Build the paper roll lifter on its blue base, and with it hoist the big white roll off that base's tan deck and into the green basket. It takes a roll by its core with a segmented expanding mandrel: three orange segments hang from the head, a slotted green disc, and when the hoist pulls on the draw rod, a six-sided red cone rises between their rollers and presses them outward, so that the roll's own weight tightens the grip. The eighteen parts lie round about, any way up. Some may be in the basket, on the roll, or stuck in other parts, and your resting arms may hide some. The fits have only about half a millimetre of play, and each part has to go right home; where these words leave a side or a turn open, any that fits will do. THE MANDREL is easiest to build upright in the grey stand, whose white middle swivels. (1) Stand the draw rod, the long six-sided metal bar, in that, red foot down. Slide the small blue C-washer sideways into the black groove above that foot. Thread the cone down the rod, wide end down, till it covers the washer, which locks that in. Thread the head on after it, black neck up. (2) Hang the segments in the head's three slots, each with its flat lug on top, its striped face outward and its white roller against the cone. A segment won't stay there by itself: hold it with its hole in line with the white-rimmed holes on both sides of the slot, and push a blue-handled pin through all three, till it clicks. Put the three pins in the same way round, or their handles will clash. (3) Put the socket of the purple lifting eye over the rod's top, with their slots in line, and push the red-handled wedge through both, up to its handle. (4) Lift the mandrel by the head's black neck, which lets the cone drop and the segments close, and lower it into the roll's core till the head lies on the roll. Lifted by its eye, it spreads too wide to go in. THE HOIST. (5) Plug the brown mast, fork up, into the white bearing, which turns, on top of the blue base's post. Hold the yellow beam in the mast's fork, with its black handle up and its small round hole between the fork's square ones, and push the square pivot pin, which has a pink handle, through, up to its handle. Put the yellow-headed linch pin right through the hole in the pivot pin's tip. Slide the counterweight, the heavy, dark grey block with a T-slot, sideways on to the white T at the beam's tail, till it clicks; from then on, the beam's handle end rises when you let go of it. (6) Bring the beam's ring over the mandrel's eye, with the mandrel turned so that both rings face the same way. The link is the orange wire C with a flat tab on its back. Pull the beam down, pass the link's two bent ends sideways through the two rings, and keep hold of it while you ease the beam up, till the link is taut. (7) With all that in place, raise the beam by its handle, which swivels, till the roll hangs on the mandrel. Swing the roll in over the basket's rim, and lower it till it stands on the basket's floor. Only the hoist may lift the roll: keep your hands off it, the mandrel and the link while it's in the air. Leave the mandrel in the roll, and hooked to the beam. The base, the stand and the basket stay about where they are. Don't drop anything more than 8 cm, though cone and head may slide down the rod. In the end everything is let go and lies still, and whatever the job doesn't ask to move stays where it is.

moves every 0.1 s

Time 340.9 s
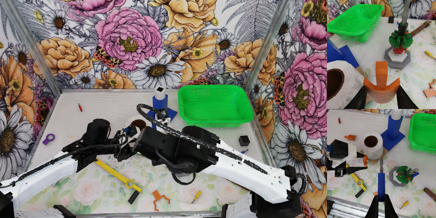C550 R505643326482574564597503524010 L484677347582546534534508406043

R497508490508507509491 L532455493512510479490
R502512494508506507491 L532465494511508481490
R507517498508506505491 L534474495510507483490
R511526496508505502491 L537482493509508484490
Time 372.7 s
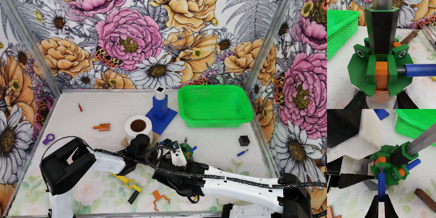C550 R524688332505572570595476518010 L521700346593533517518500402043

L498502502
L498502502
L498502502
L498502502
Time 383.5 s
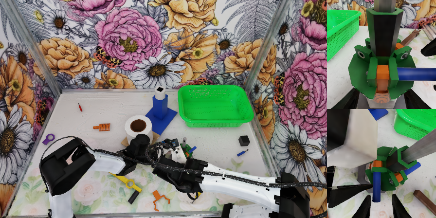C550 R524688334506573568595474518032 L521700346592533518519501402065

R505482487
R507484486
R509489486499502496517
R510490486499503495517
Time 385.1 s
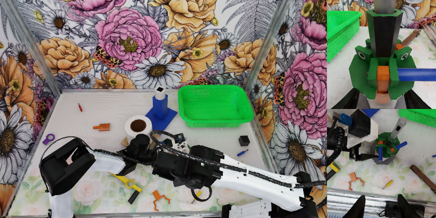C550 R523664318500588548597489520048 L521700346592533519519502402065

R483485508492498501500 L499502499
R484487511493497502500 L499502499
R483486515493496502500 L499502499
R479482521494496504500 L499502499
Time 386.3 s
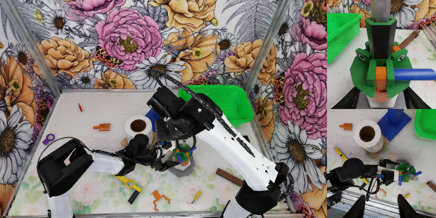C550 R508643341478589541597514522048 L520699346593532519519503402065

R489498528497493503500 L491502496498502501500
R496508526495494500500 L490503497497502502500
R503514529494495498500 L490502496498502502500
R507517536494496498500 L488501495498502502500
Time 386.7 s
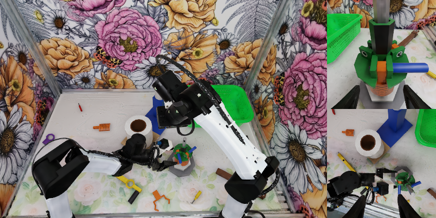C550 R509643351476589539596516522048 L517697345593532519519503402065

R506517530495497498500 L490502495497502501500
R506526518492496496500 L490501497498502501500
R509534512489496494500 L489500498499501500500
R512543510486497492500 L487497499
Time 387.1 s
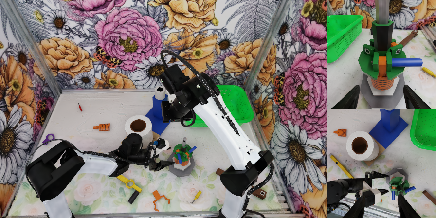C550 R513648358480592534597514520048 L514696345593532520520504402065

R511540509487498492500 L491497498
R512542504486498492500 L487497499500500499500
R513542499486498492500 L482500499
R515541494486498492500 L474502499499498499500
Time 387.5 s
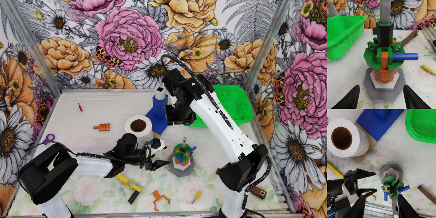C550 R517657359487596524598509518048 L510695345593531521521504402065

R516538493487499493500 L472498501500497498500
R513532492488499494500 L467501499500495498500
R511528491489499495500 L463503499500495499500
R507523494492499497500 L463508497498494500500
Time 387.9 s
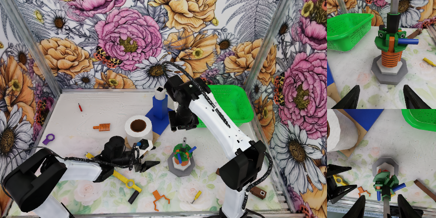C550 R522666358494599514599504516048 L499695345591531528528504404065

R505522495493499498500 L467510497497495501500
R503517497495499499500 L476510495497497501500
R503515498496499499500 L481511495497498501500
R503513498496499499500 L484511495497498501500
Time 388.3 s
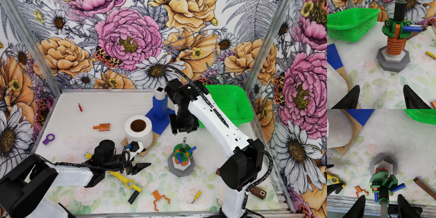C550 R523670357497600509599502515048 L488698344588533534535503406065

R503513497496499499500 L486511495497499501500
R503511497497499500500 L492507497
R503512494496498499500 L497503499
R502511492496498499500
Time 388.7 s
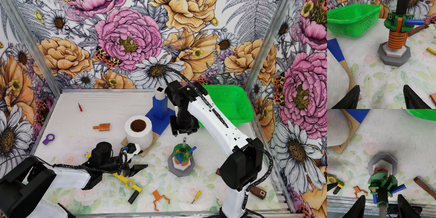C550 R524672356498600508599501514048 L485700343587534535537502407065

R502509490496497499500 L500501498
R502509489496497499500
R502508488496497499500 L500501499
R502507488497497500500 L500502499
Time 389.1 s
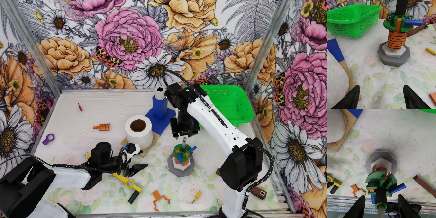C550 R525675355500600505599500515048 L485700343587534535537501407065

R501505490497497500500 L501502499
R500504492498497500500 L501502499
R499503493498497500500 L500503500
R499503494498497500500 L500503500
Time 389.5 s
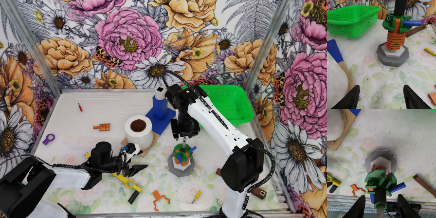C550 R525675354500600504599499515048 L485700343588533534535501407065

R500503494498497500500 L500503500
R500503494498498500500 L500503501
R500503494 L500502501
R499501496
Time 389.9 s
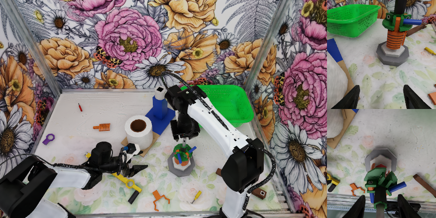C550 R525676353500600503599499516048 L485700343588534534535501406065

R499500498
hold
hold
hold
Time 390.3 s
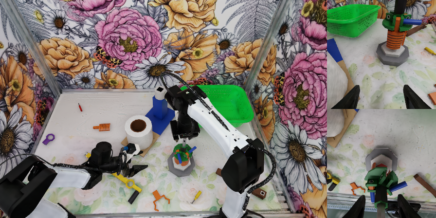C550 R525676352500600503599500517048 L485700343588534534535501406065

R499503499501500501487
R497505498503500502487
R497508495503500502493
R497508495502500502500
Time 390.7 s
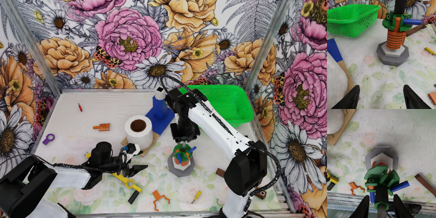C550 R525677350499600503598500518036 L485700343588534534535501406065

R498506498
R499506498
R500505498
R501505496499501500500
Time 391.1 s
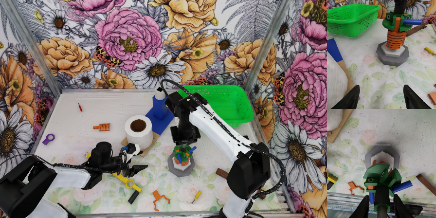C550 R525680348499600503598501519036 L485700343588534534535501406065

R501504496
R501505495499502499500
R501505495
R500503498
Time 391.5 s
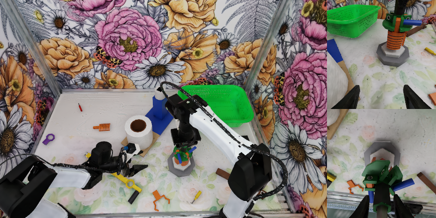C550 R526681346499600502598500519036 L485700343588533534535501406065

hold
R501501502
hold
hold
hold
